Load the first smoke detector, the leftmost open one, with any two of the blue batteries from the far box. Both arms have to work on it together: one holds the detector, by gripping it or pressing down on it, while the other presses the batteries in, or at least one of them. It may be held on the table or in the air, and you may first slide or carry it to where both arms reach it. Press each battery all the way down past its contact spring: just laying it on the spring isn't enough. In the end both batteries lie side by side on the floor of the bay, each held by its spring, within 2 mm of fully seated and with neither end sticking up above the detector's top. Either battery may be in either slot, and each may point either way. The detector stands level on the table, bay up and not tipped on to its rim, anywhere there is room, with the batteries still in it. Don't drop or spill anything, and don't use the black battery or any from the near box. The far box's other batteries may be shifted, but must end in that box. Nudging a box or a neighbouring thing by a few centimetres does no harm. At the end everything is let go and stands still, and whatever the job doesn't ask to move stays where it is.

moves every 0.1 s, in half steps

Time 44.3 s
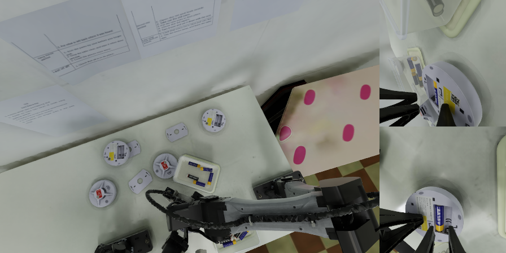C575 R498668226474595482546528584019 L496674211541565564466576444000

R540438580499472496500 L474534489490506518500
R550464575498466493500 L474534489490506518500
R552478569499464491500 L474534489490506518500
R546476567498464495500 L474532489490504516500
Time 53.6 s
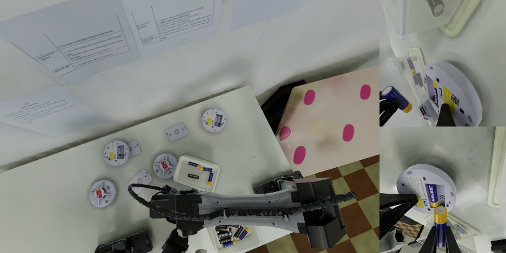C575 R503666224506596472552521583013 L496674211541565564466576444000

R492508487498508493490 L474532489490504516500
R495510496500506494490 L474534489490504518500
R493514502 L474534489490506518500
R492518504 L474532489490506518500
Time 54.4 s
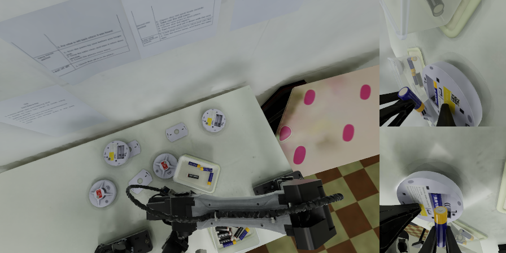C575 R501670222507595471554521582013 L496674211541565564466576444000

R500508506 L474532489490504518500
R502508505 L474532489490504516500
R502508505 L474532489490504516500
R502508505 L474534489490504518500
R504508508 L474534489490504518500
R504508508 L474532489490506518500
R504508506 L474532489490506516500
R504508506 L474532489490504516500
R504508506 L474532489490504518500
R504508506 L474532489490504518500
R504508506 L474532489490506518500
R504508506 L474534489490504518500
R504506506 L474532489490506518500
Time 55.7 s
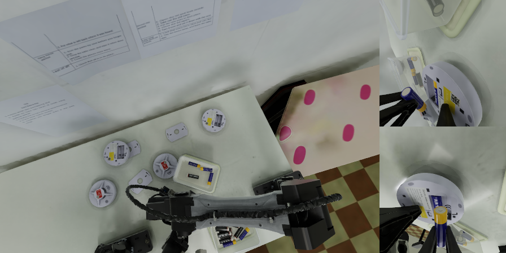C575 R501670222507595471554521582013 L496674211541565564466576444000

R503504503 L474534489490504518500
R503500503 L474534489490504518500
R503500503 L474532489490506516500
R503500503 L474532489490504516500
R503500503 L474532489490504518500
R503500503 L474532489490504518500
R503500503 L474532489490506518500
R503500503 L474532489490506518500
R503500503 L474532489490504518500
L474534489490504518500
L474532489490506516500
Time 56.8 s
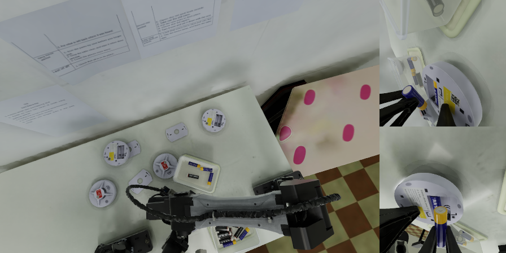C575 R501671222508595471554520582013 L496674211541565564466576444000

L474532489490506518500
L474532489490504518500
L474534489490504518500
L474532489490504518500
L474532489490506518500
R502504501498500499490 L474532489490506516500
R504510499497498497490 L474532489490506518500
R504512499496498494490 L474532489490504518500
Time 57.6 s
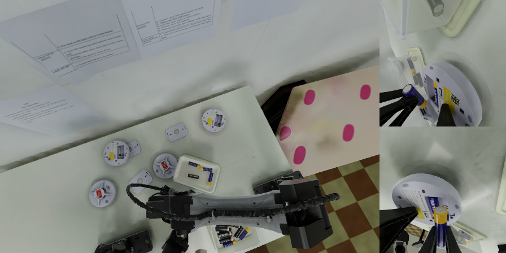C575 R502671223509595471555519581013 L496674211541565564466576444000

R503514499495498496490 L474534489490504518500
R501514498 L474534489490506518500
R497512497 L474532489490506516500
R495514496 L474532489490506518500
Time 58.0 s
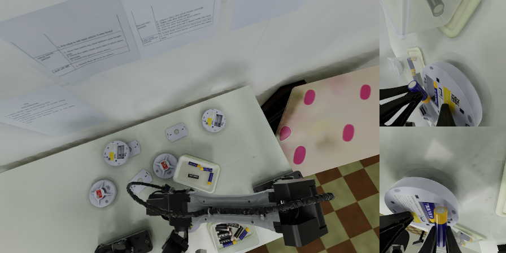C575 R502673223511595470556519581013 L496674211541565564466576444000

R495514496 L474534489490504518500
R497512497 L474534489490504518500
R501510498 L474532489490504516500
R502508501 L474532489490506516500
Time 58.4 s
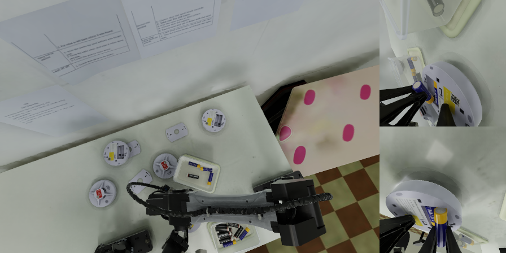C575 R501674223510595469555520581013 L496674212541565564466576444000

R502506501 L474534489490506518500
L474534489490506518500
L474534489490506518500
L474532489490506518500
L474532489490504518500
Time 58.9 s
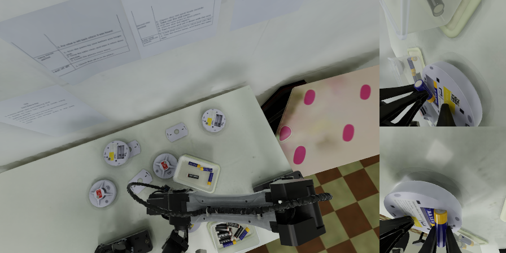C575 R501675223511594469555520581013 L496674212541565564466576444000

L474534489490504518500
L474534489490506518500
R500500500502500501514 L474534489490506518500
R500500500502500501507 L474532489490506518500
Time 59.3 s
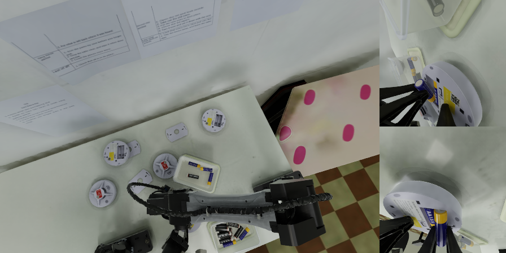C575 R501675223511594469555520581018 L496674212541565564466576444000

R500500500500500500505 L474532489490504518500
L472534488490504518500
L474532489490504516500
L474534489490506518500
L472534488490504518500
R498480499504498506500 L472534488490504518500
R498462499509498512500 L474532489490504518500
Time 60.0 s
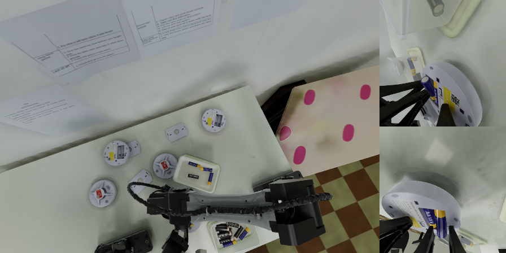C575 R502675223511595469555520581020 L496674212541565564466576444000

R499452497511498517500 L474532489490504518500
R497442497512498521500 L474532489490504518500
R500446494513498524500 L474532489490504518500
R500458494513498522500 L474532489490504518500
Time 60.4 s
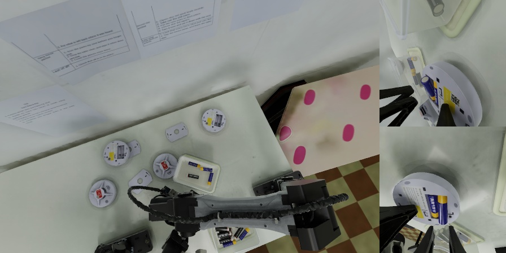C575 R502670223505597475552519583020 L496674212541565564466576444000

R501478496512500521479 L474534489490504518500
R495490496511500523479 L474534489490506518500
R491494495509502522494 L474532489490504516500
R483494494505502521500 L472532488490504518500
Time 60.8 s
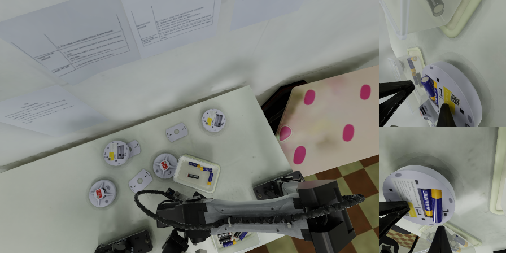C575 R505671223501598480550516585000 L496674212541565564466576444000

R479492495504502518500 L472534488490504518500
R479494495501502515500 L474532489490504518500
R480488495501502515500 L474532489490504518500
R483486494500502513500 L472532488490504518500
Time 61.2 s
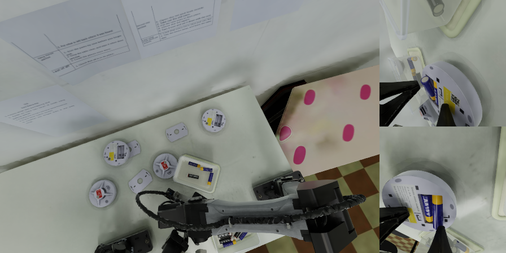C575 R504673223499598481550517585000 L496674212541565564466576444000

R487484493500502511500 L474532489490504518500
R487482493500500511500 L474532489490504518500
R487482493500500511500 L472534488490504518500
R489482494500500511500 L472534488490506518500
R489482494500500511500 L472534488490504518500
R489482494499500510500 L474534489490504518500
R489482494499502510500 L474534489490504518500
R487482493499500510500 L472532488490504518500
R489482494499500510500 L474532489490504516500
R489480494499500510500 L474532489490504516500
R489480494499500510500 L472534488490504518500
R489480494499500508500 L472534488490504518500
R490480492499502510500 L474532489490504518500
R487480493499500510500 L474532489490504518500
R487480493500500511500 L474532489490504518500
R487480493499500510500 L474534489490504518500
R487480493499502510500 L474532489490504518500
R487480493499500510500 L474532489490506518500
R487480493499500510500 L474532489490506516500
R487480493499500510500 L474532489490504518500
R487480493499500510500 L474532489490504518500
R487480493499500510500 L474532489490506518500
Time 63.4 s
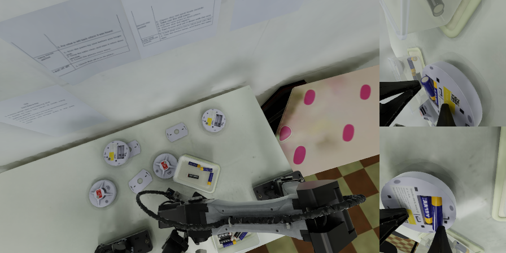C575 R504673223498598481550517585000 L496674212541565564466576444000

R487480493499500510500 L474534489490504518500
R489484494499502508500 L474532489490504518500
R493490495 L474532489490504518500
R495494496 L474532489490504516500
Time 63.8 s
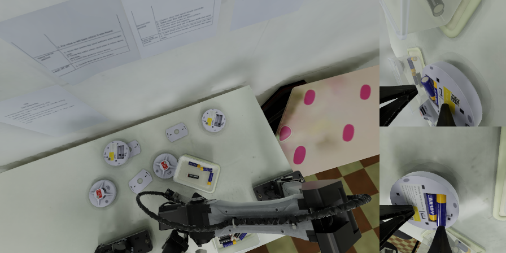C575 R503671223495598481549519585000 L496674212541565564466576444000

R497496497 L474532489490504518500
R496496499 L474532489490504518500
R496496499 L474532489490504518500
R496496499 L472534488490504518500
R496496499 L474532489490504518500
R496502499 L474532489490504518500
R496508499 L474532489490504518500
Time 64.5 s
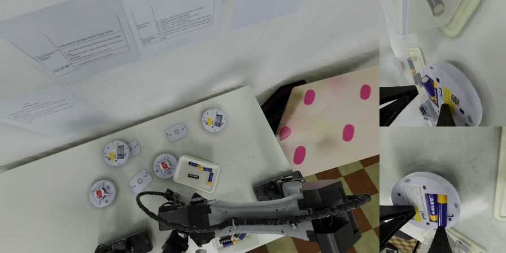C575 R502671222495598481550519585000 L496674212541565564466576444000

R498514499501500503500 L474532489490504518500
R500520500 L474532489490504518500
R504524501 L474532489490504518500
R504526501 L474532489490504518500
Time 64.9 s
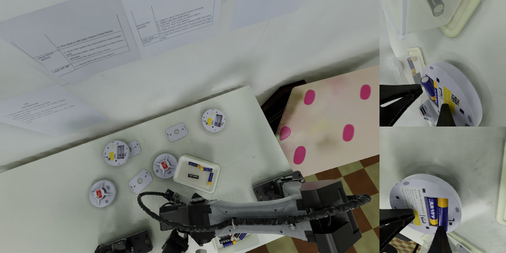C575 R502673222494598481549520585000 L496674212541565564466576444000

R506530502 L474532489490506518500
R508532503 L472532488490504518500
R509540503 L474532489490504518500
R511542504 L474534489490504518500
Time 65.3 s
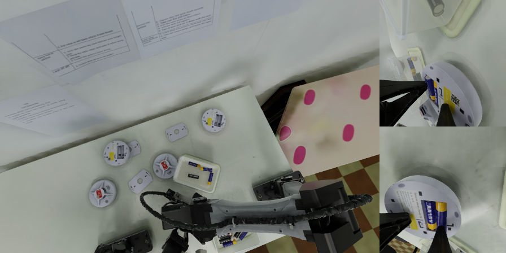C575 R503675222492598481549521585000 L496674212541565564466576444000

R511544504 L472534488490506518500
R509540503 L474532489490506518500
R511548504 L472532488490504518500
R513554505 L472534488490504518500
